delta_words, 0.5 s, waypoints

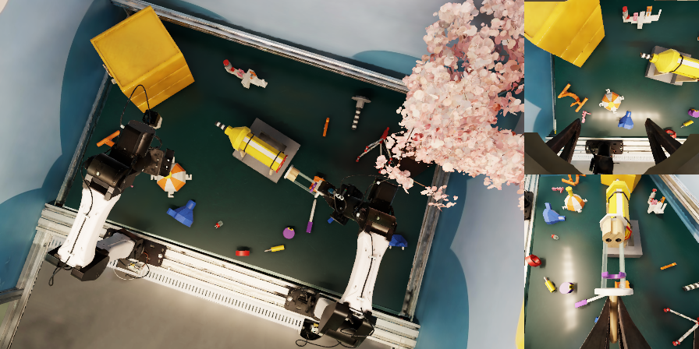R 183 1224 104, -58 70 40, 53 -4 84, 10. L -281 1106 209, 12 92 38, 95 0 -30, 91. Camera 1404, 0 99 13, 100 0 0

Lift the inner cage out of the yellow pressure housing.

R left 59 down 17 near 40 tipnear 2 ccw 19 tipright 1 close 10 L right 0
